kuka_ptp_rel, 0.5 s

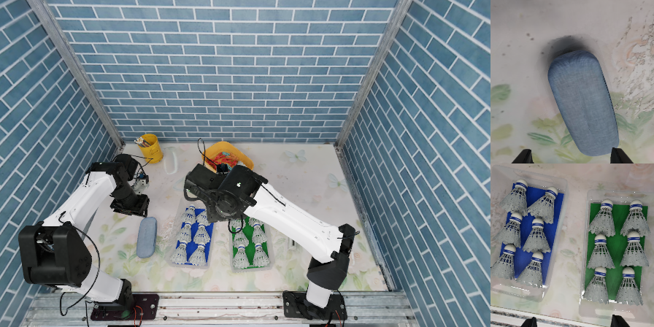R joints 63 100 118 -91 16 52, 199 -17 284, 36 13 -92, 16 -98 -7, 50. L joints 0 90 74 -74 0 9, 270 307 129, 1 1 -100, -16 -99 -1, 50. Camera -121 -67 881, 64 -1 -77, 0 -100 1

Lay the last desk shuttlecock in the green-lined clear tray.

END
